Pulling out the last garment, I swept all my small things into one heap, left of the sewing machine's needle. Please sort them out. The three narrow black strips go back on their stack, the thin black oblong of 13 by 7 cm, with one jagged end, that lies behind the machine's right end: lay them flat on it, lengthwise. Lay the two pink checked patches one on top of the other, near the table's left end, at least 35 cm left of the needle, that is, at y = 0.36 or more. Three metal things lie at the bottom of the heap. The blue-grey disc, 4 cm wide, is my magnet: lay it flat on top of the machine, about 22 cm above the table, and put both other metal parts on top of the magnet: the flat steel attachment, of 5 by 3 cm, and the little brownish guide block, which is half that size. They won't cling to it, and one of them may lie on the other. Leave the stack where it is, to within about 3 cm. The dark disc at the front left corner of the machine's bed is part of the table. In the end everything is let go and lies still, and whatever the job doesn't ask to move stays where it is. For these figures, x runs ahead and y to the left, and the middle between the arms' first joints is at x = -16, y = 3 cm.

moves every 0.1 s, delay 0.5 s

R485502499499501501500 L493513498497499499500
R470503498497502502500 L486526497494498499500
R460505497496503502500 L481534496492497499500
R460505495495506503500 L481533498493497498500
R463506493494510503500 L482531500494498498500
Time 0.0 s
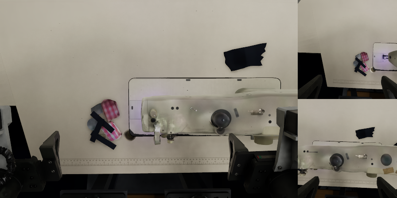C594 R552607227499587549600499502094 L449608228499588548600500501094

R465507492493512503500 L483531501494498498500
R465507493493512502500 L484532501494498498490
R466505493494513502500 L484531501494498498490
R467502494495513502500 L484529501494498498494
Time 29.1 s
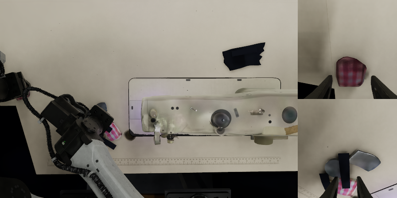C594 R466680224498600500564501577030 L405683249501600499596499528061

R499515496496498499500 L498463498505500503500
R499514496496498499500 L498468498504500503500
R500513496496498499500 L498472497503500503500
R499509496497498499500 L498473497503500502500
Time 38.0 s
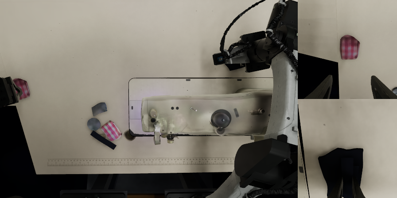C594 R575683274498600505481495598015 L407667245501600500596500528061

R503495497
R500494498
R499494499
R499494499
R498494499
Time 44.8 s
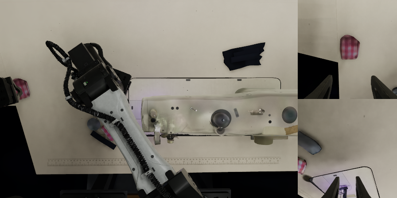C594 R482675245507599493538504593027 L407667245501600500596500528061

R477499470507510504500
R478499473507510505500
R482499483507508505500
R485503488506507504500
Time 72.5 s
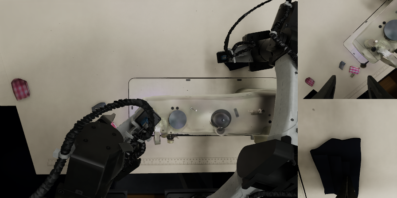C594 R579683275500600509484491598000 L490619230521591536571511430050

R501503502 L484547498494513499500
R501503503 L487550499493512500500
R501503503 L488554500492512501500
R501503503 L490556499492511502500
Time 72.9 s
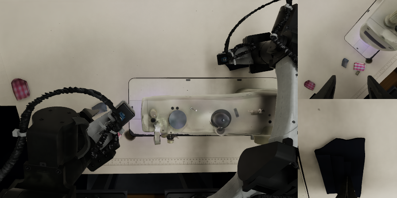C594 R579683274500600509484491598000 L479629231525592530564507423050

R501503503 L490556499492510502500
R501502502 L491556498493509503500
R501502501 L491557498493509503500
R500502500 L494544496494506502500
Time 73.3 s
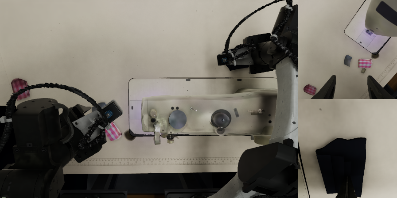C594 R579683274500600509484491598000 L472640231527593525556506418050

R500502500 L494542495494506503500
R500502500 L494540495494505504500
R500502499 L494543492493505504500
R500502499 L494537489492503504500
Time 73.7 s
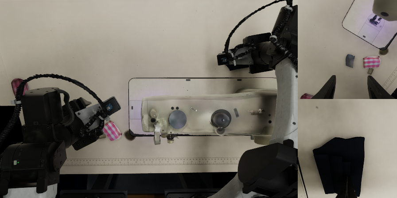C594 R579683274501599511483489598000 L469654233526595519548504413050

R500502499 L494533488493502504500
R500502499 L495530489493501503500
R500502499 L495532487492501503500
R500502499 L495532485491500503500
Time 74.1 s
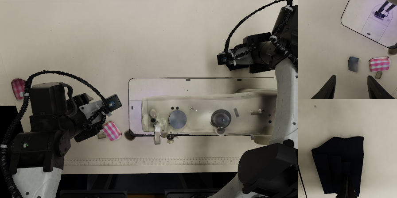C594 R579683275501599512483489598000 L468662235526595517543505410050

R500502499 L495530484491500503500
R500502499 L496528484492500503500
R500502499 L496528484491500503500
R500502499 L496528483491500503500
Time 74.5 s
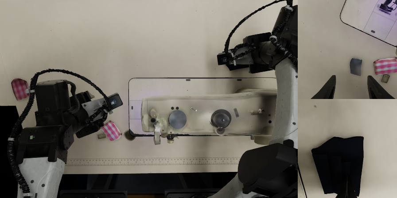C594 R579683275501599512483489598000 L467667236525595517540506409050

R500502499 L496526483491500502500
R500502499 L497523482491500502500
L497521482491500502500
R500502499 L497520482491500502500
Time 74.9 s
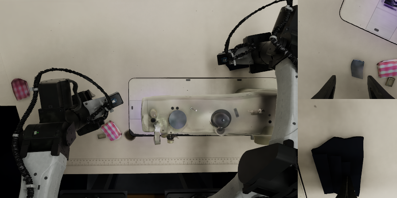C594 R579683275501599512483489598000 L467671236524596517540506408050

L497520481491500502500
L497520481490500502500
L498516483492500502500
L498509489495500501500
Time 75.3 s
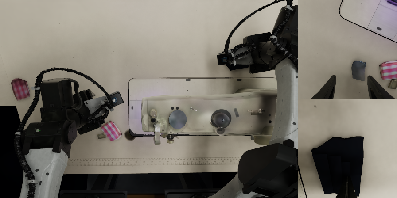C594 R579683275501599512483489598000 L466673237523596517539507408050

L499503492497500501500
L500501496
L500500497
L500500497
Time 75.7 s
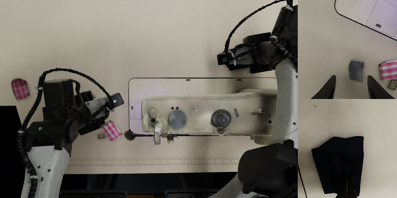C594 R579683275501599512483489598000 L466675235523596514539504408050

L501500497
L501500497
L501500498
hold
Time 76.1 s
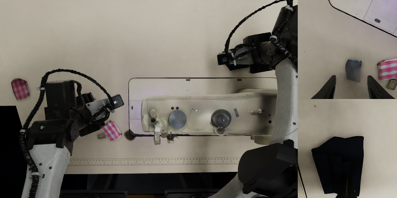C594 R579683274501599512483489598000 L465678233521597511539502408050

hold
hold
hold
hold
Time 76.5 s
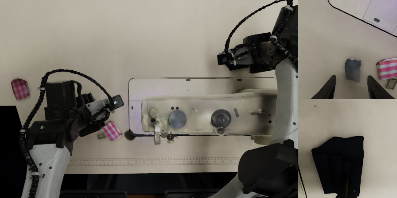C594 R579683274501599512483489598000 L465678233521597510539501408050

R499501501 L500505500
R499502502 L500510500500501500500
R499501502 L500510500
R499501504 L500512502
R499501506 L500510506503501500500
R499501506 L500509507504501500500
R498501507 L500508508504501500500
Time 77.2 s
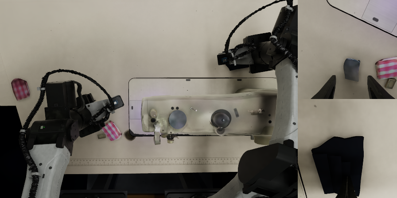C594 R579683274501599512483489598000 L465678232521597509539500408050

R497501507 L500508509504501500500
R497501507 L500508509504501500500
R497501507 L500507508504501500500
R496501505 L500506507504501500500
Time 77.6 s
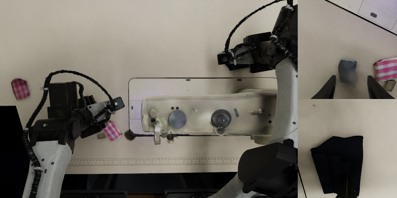C594 R580683275501599512483489598000 L466681230522597506539497408050

R496501504 L500505507504501500500
R496501503 L500504507504501500500
R497501503 L501504507504501500500
R497501503 L501503507504501500495
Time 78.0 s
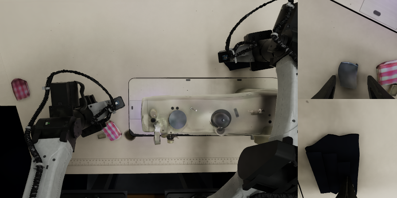C594 R580683276501599512483489598000 L466683231522597506539497408050

R497501503 L500503507503501500495
R497501502 L500502507503501500492
R497501501 L500502507503501500492
R497501501 L500502506503501500492
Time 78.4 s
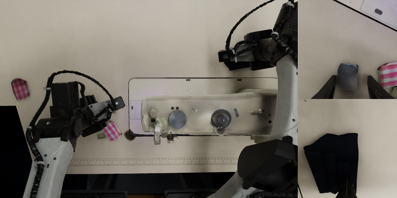C594 R580683277501599512483489598000 L465684231522597507538498408050

R498501501 L500502504502500499492
R498501501 L500501502501500499492
R498501501 L501501501500500499492
L501501499500500500492
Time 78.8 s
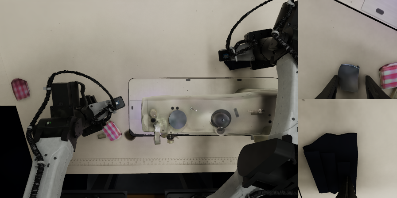C594 R580683277501599511483489598000 L465685231521597507538498408044

L501501499500500500495
L500501499500500500495
L500501499500500500506
hold
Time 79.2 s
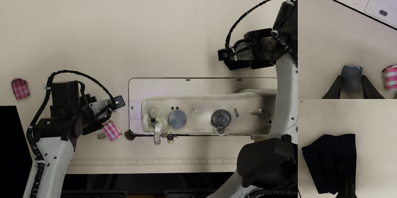C594 R580683277501599512484489598000 L465685232522597509538500407032

hold
hold
hold
hold
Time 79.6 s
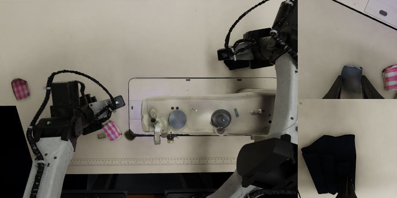C594 R579683277501599512484489598000 L465685232522597509538500407031

R500496499 L500495499
R500491499 L500488499
R500478500501500500520 L502464497501497498500
R500466501503500500520 L503440496503495497500
R501448502505500500540 L507418494505492495500
R502453502506501500536 L507428498505492495500
R502440502507501500523 L511429491504490493500
R501450500506501500505 L514440484500490492500
R501453501507500500500 L516437483501490491500
R500464499506500500500 L518433486503490491500
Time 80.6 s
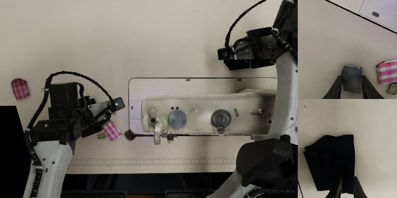C594 R579681278501599511483490598026 L466679231522597510538501408031

R500468498505500500500 L517445488503493492500
R501468500506500500500 L520447486502493492500
R501468501507500500500 L521446485502492492500
R501468502507500500500 L524439485504491492500
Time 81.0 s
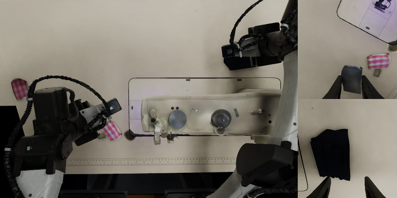C594 R579674279501599512484488598055 L466662231523596517546505411031

R502472503507500499500 L520445487505493493500
R501482502504500500500 L522447485504492493500
R501494501 L524449485503492494500
R501503500 L528444485503491494500
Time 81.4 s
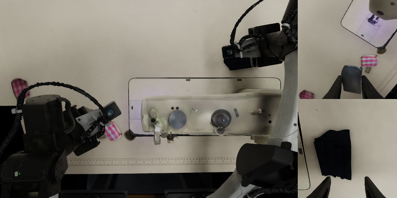C594 R579673278501599511484489598055 L470650230525595521552505414031

R502505500 L521450486504491495500
R502505500 L520452486504490497500
R502505500 L521455485503489499500
R502506500 L524454487503489499500
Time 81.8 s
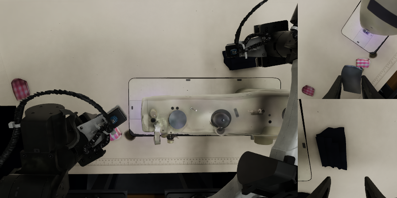C594 R579664279501598517483483597055 L475638229527593525556506417031

R502506500 L525456490502488500500
R502506500 L525462492500486501500
R501505500 L530469495499486502500
R501505500 L531474496498485503500
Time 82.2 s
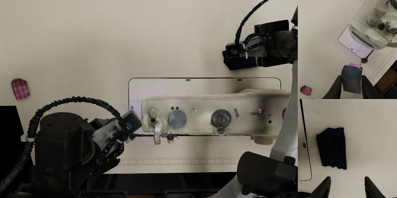C594 R578664279501598518483483597055 L483629227530591527559505420031

R500505501 L530478500497485503500
R500505501 L529481503497485504500
R500505500 L527491507496485503500
R500503500 L526499508495486503500
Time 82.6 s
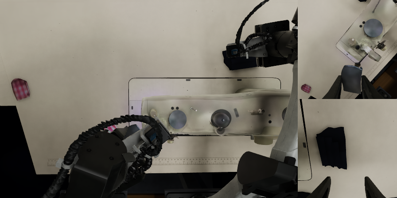C594 R579664279501598518484483597055 L494618225529591531563506422031

L519507508494487502500
L513508508495488501500
L505502504498491500500
L503499502501493499500
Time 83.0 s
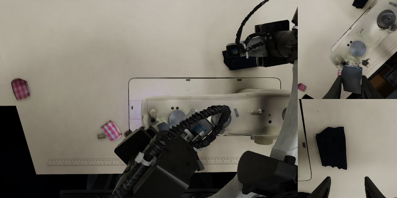C594 R579664279501599517484483597055 L510614227524593528568505427031

L502498501502495498500
L502498501502496498500
L502500502503497498500
L503499502504497498500
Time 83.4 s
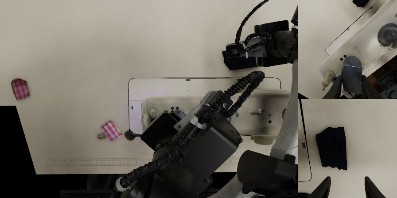C594 R579665279500599517484483597055 L518619231518596522574501432031

L502497502504497497500
L502494502503497498500
L502491501503498498500
L502492501502498499500
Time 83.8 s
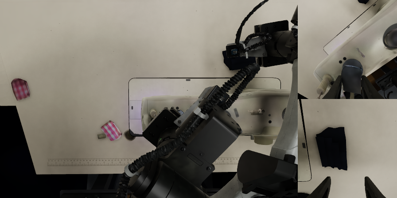C594 R579665279500599517484483597055 L518624231516597519576500435031

L502494501
L501495501501498500500
L501495501
L501495500
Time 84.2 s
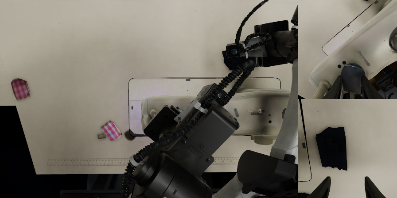C594 R579665279500599517484483597055 L518627231515597517577500436031

L501495500
L501495500
L501495500
L501495500
L501495500
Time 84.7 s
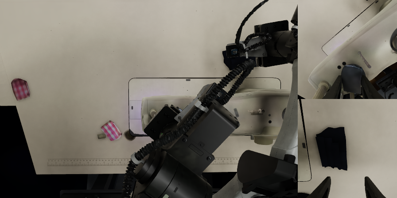C594 R579665279500599517484483597055 L518628232515597517577500436031

L501495500
L501495500
L501495500
L501495500
L500496501
L499496501
L498497501
L498498501
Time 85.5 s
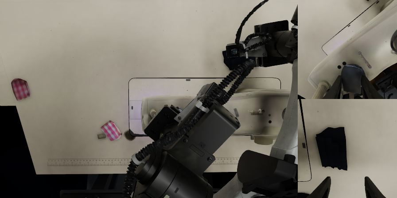C594 R579665279500599517484483597055 L518628231514597517578500437031

L498499500
L498499500
hold
R500505498500501499531 L499499500499500501514
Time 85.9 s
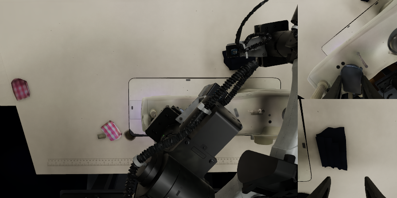C594 R579665279500599517484483597055 L519627231515597518578500437031

R499509496499501500531 L499500500499500501511
R499516493497501500517 L499496500499500501507
R499515492497501499500 L498494499
R500515493497501499500 L494481496503502500500
R501515492497502499500 L490469493508504499500
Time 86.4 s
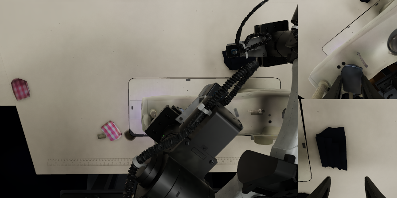C594 R579665279500599517484483597062 L519627232515597519578500437033

R501511494497502498500 L487467491509505499500
R501512493497502498500 L475464488514507498500
R502513493497502498500 L464465485517509497500
R501514492496502498500 L461472485516509498500
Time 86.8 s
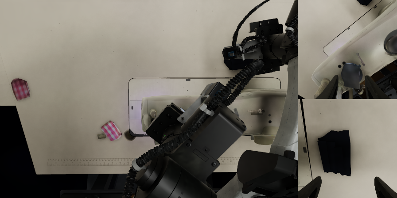C594 R578670277499599513484487598086 L520624232516597520578500437043

R501512492497502498500 L460483493514510498500
R501512493497502498500 L462495500512511499500
R501513492496502498500 L462505501509512501500
R502510495497502498500 L465509500507513500500
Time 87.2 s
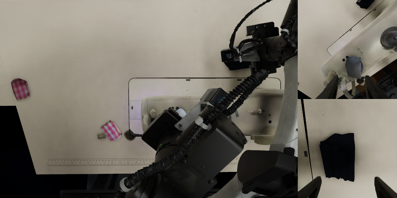C594 R578674275499599511484489598086 L516618230516595525575505434043

R502511496498502498500 L469510497506515499500
R501512496498502498500 L472513496504516498500
R501512495498502498500 L476518494503517498495
R501511496498502498500 L480522494502518498495
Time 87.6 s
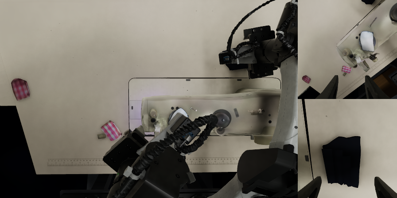C594 R578677274499600509484491598086 L503613226517593534572511431043

R501510496498502499500 L482525493502518497493
R501510496498502499500 L486528493501518497492
R500510495498502499500 L488530492501518497493
R500510495498502499500 L491531492501518497500
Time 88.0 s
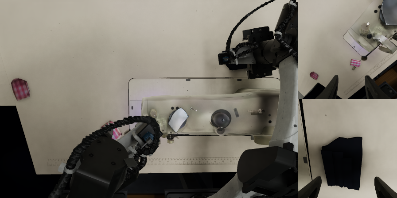C594 R578679273499600508484492598086 L486619225515593533566516426042

R500509495498502499500 L493533492501518496494
R501508496498502499500 L495535493501517496495
R500508496498502499500 L496535493501517496500
R500508495498502499500 L498536493501517496500
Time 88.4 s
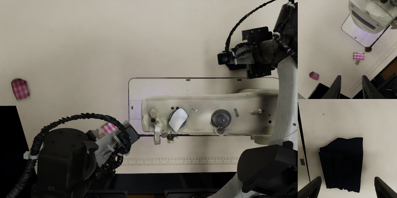C594 R578680274500600509484492598086 L476630222515595526557513419032

R500508495498502499500 L498537494502516496500
R500507495497502499500 L499538494501516495500
R500506495498502499500 L500539494501515495500
R500506495498502499500 L501540495500515495500
